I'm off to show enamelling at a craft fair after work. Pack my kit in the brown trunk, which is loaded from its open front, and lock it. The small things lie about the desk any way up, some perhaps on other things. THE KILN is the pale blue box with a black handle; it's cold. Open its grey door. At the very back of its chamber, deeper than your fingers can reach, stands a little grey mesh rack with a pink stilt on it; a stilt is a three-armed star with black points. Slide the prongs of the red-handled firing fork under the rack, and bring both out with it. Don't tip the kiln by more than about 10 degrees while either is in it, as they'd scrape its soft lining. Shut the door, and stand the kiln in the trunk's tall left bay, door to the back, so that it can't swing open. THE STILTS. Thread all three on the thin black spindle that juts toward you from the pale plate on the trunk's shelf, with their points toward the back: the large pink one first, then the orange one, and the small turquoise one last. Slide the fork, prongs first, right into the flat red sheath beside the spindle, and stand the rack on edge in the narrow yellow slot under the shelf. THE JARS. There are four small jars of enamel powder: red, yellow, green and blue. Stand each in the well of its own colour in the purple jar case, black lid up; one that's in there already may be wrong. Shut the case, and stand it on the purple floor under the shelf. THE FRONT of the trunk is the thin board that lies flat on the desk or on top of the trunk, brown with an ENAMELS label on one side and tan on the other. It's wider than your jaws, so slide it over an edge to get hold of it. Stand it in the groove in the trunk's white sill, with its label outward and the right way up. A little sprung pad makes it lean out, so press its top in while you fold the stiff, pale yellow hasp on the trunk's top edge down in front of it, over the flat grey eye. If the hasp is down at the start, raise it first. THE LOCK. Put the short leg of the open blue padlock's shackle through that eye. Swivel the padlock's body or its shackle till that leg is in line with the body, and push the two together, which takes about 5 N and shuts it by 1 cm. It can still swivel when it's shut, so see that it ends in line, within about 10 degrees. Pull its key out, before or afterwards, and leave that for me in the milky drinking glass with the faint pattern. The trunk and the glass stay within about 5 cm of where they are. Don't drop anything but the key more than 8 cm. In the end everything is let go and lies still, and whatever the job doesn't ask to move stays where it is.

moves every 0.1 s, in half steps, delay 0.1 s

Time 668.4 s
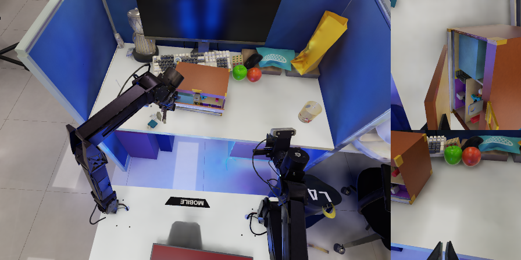C561 R572678347493532594600502507001 L480682384506591541515458590005

L509588556482500503496
L506558542490502501496
L503520520
L500502504
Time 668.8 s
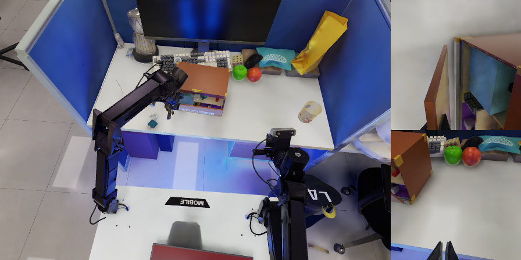C561 R572678347493532594600502507001 L482696393505594534516466593005

L500494496
L498496494
L498496494
L498496494
L498498494
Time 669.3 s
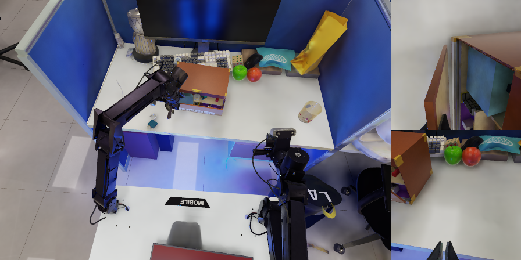C561 R572678347493532594600502507001 L482696393505594534516466593005

L498498496
L498498496
hold
hold
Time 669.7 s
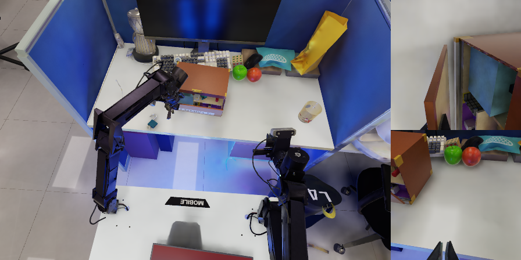C561 R572678347493532594600502507001 L481696392505594533516466593005

hold
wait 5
L500502508
L503504516502500498496
L503508526504502496496
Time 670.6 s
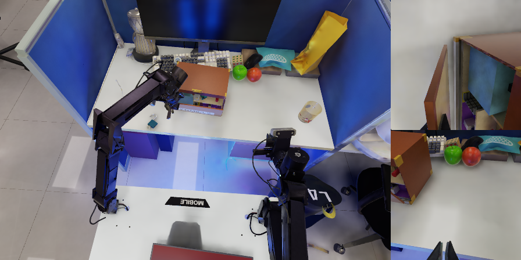C561 R572678347493532594600502507001 L482695393506594534516466593005

L506512530504504496496
L506510532
L506506528
L505506524
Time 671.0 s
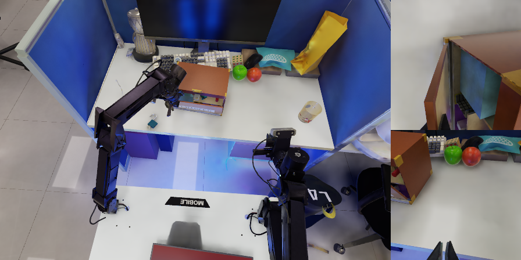C561 R572678347493532594600502507001 L482696397508593535516464592005

L505506520
L503508512
L502506506
L502512506498500500496
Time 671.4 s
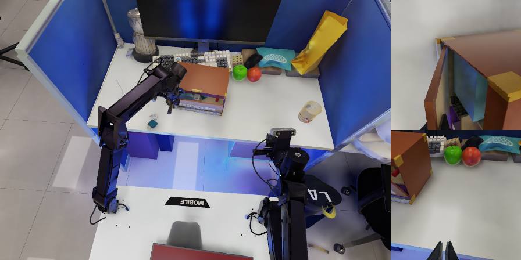C561 R572678347493532594600502507001 L482697399508593535517464592005

L502516508496498500496
L502520508
L502520508494500500496
L500514508
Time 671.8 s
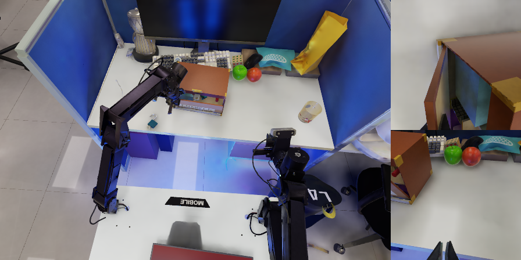C561 R572678347493532594600502507001 L482699400507594533517466593005

L496512506
L496508506496500500496
L494506506
L498508506496498504496
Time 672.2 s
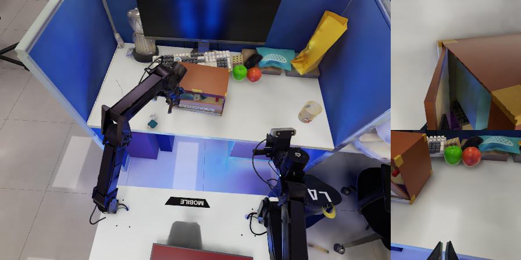C561 R572678347493532594600502507001 L482699401507595531517468593005

L502510506498498506496
L502512504498498508496
L504510504498498508496
L502508504
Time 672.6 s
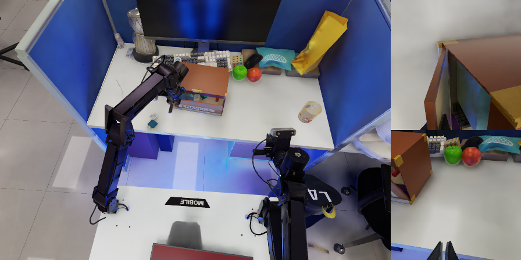C561 R572678347493532594600502507001 L483700401504595529518470594005

L500508504
L498506502
L498506502
L498506502
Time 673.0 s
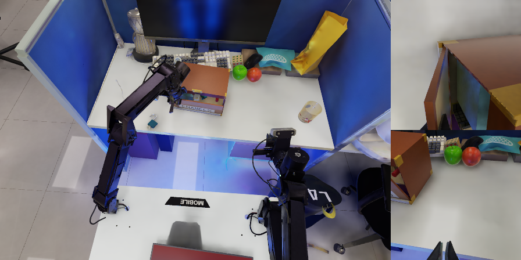C561 R572678347493532594600502507001 L483700401503596529517471594005

L498506502
L498506502
L498504502
L498504502
L498504502
L498504502
L498504502
L498504502
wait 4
R490498509503488488500 L498502502500500500514
R481498517507476476500 L498502502500500500508
R450496543516460459500 L500502498500500500507
R427492562521450447500 L502494494
R412486577529446440500 L504488494
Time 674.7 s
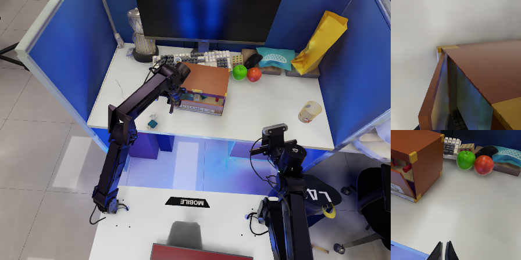C561 R564679354478530593593480529001 L482703402501596529517471594014

R411478585535446438500 L504484494
R405472591541448440500 L501474490
R401472592545446441500 L501466488
R399472590549448443500 L499452482
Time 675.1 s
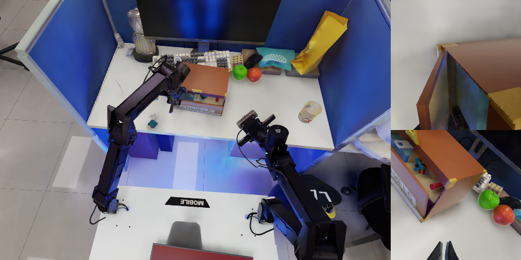C561 R547679371456526586564442550001 L483699401502595530517470594014

R397474590551448445500 L499444478
R401476586553448447496 L496452466508514508500
R402478583555450449500 L496466458521526515500
R410482575557450451500 L500486466539544526500
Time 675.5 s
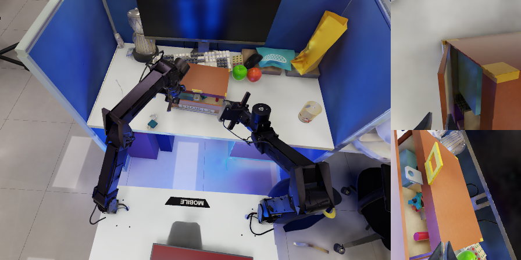C561 R528676389436519575523412541000 L481690394500594534526467591014

R416484567560452453500 L503498480552554531500
R442488541550462465500 L506504492558560535496
R465492520539470476500 L506502500562562535500
R482492505521482487500 L508500506562562535500
